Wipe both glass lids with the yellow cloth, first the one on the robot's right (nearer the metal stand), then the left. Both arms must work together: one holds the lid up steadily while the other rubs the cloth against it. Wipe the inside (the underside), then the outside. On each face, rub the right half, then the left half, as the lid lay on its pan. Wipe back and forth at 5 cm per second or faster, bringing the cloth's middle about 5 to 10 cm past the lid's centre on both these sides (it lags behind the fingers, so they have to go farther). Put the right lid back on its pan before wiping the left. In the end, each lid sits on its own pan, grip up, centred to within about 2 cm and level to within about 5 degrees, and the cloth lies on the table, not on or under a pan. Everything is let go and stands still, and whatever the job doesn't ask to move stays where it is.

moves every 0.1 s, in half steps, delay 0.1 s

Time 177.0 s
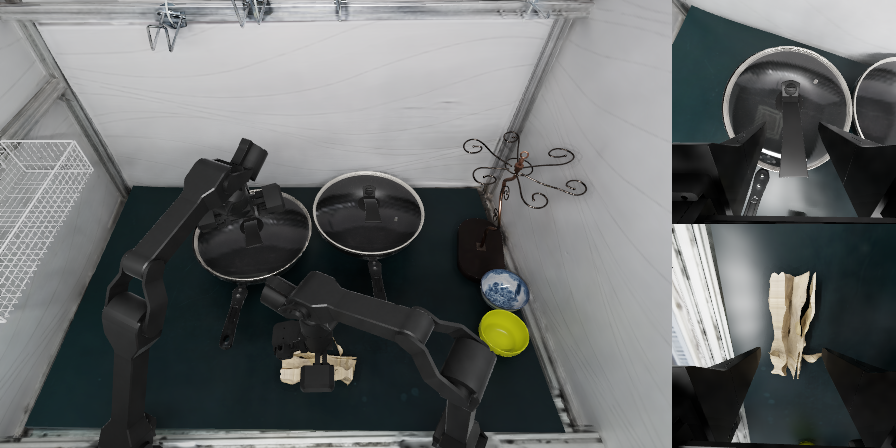C550 R491703329502600499499501600070 L446672402492588547595493529059

hold
hold
hold
hold
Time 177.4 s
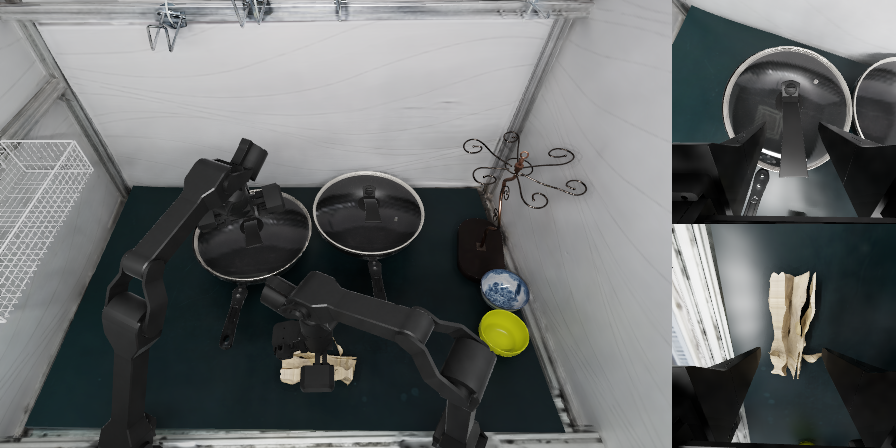C550 R491703329502600499499501600070 L446672402492588547595493529059

done
